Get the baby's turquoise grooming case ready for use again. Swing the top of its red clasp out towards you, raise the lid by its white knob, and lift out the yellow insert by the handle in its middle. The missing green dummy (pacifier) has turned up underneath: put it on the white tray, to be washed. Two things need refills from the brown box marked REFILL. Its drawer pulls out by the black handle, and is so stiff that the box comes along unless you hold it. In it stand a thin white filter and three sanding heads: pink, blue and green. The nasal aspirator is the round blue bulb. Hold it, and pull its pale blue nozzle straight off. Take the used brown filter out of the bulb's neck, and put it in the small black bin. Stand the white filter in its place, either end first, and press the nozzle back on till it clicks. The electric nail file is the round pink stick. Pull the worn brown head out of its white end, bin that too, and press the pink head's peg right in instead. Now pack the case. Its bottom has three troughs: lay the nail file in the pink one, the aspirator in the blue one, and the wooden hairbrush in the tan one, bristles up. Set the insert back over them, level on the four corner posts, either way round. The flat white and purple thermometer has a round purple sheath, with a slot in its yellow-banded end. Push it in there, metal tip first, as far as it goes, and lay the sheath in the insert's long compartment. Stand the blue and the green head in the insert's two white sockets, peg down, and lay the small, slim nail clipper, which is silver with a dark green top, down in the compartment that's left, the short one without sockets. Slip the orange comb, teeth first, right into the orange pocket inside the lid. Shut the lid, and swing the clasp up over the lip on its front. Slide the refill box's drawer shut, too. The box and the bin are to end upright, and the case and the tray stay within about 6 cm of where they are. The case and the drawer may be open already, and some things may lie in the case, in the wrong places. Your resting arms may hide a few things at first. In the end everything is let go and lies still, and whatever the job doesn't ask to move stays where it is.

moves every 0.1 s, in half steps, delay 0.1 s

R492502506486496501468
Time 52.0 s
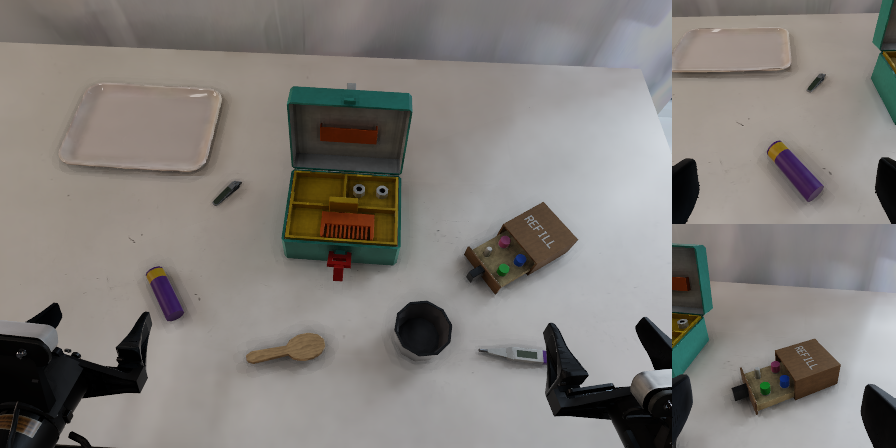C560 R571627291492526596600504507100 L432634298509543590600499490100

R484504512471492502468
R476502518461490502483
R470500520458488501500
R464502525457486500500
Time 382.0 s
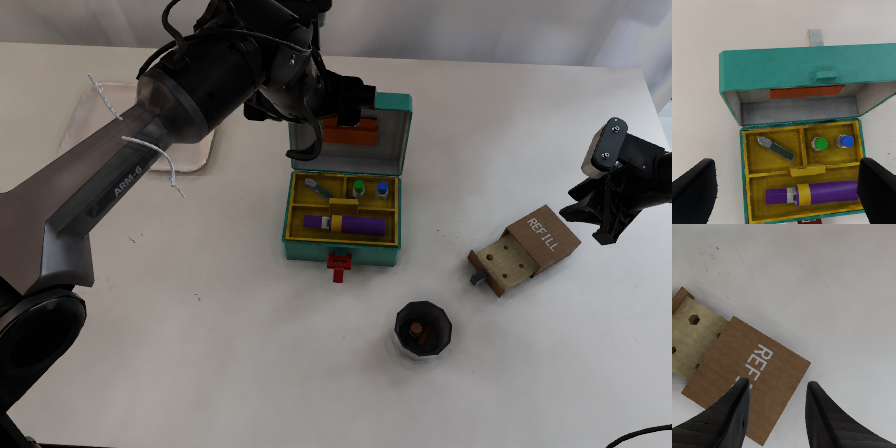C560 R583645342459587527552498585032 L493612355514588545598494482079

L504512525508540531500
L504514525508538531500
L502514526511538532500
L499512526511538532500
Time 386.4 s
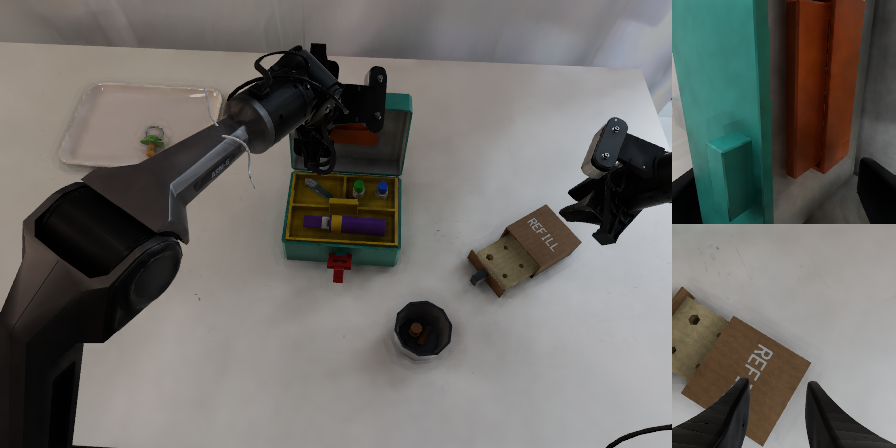C560 R583645342459587527552498585032 L494639377504582557494557418079

L497482450499500498500
L501472444498500497500
L502476429493500498500
L502482416490500497500
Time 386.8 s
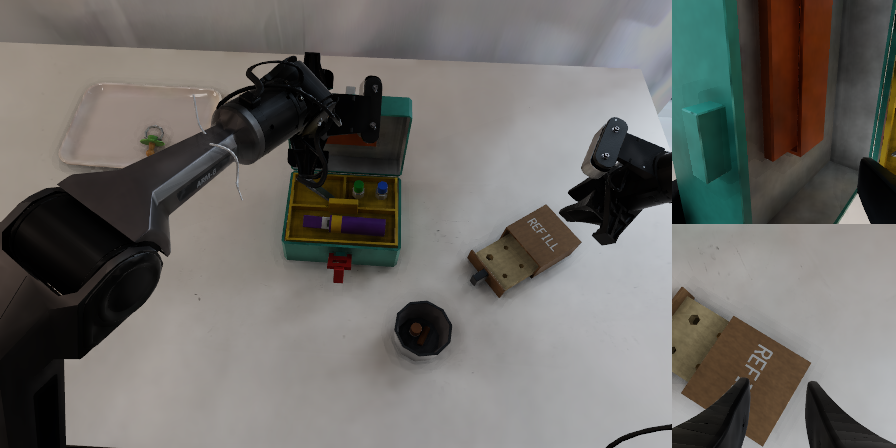C560 R583645342459587527552498585032 L492637371504583556495556418079

L501490404487500500500
L500500400486500501500
L501502424488500501500
L501506422486500501500
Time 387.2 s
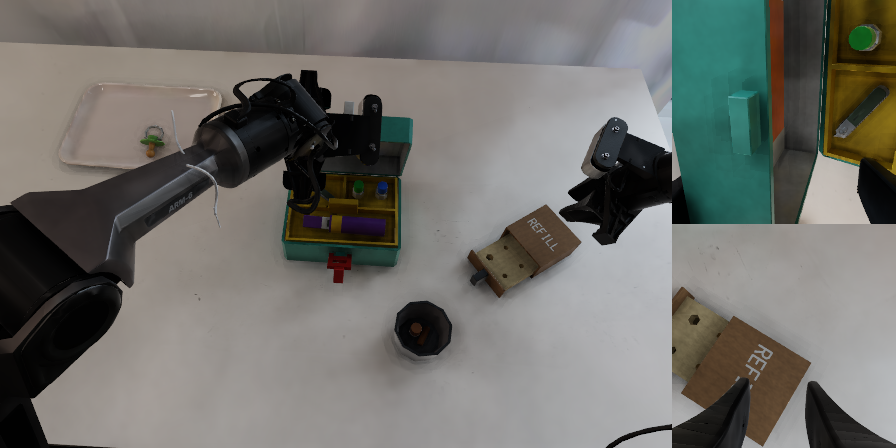C560 R583645342459587527552498585032 L492635359504585553495553416079

L498510411484500502500
L499508426486500501500
L498514421486498501500
L497520412484498502500
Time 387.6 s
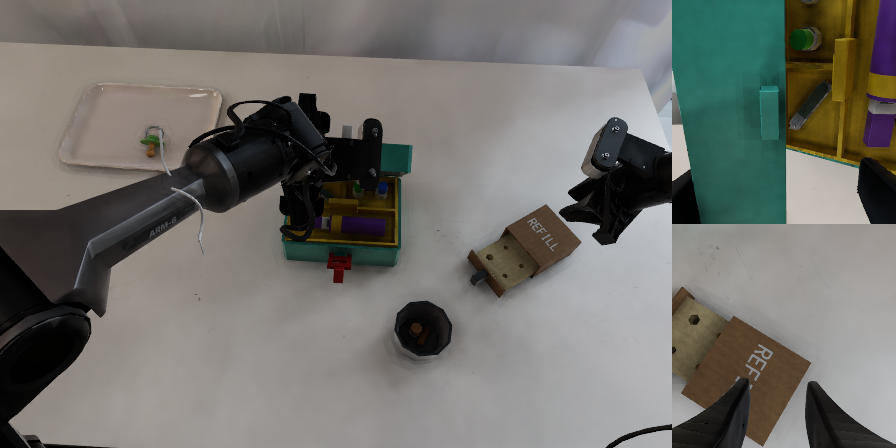C560 R583645342459587527552498585032 L491636349504587549494549413079

L499518426486498501500
L498530427486500501500
L496540425484500499500
L497532440487498500500
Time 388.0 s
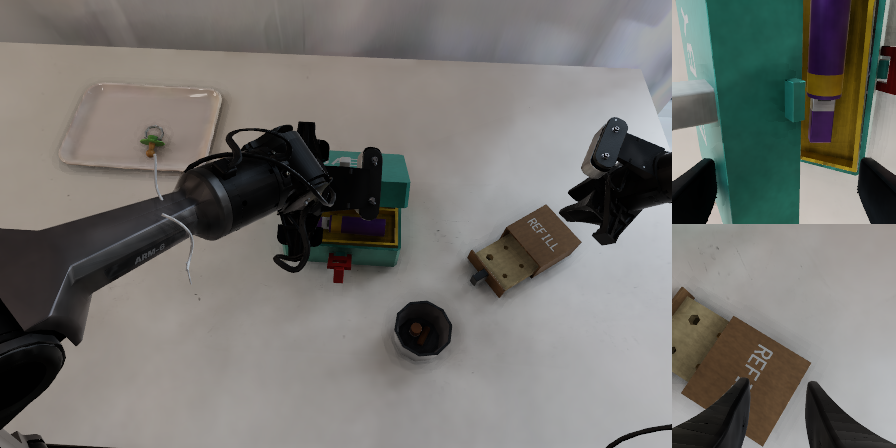C560 R583645342459587527552498585032 L491640339503590544493544411079

L499542448487498500500
L501552452487498500500
L502564459489498498500
L504570465489498498500
